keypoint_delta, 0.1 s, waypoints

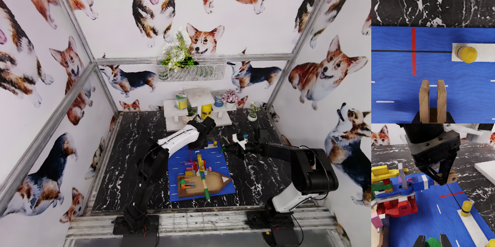R 201 721 460, -96 24 14, 15 0 99, 12. L 48 758 498, -3 96 29, 99 -2 15, 19. Camera 863, -1 75 66, 100 2 0

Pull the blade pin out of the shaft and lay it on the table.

R500500501502500511498500487 L499501502480499498518498504
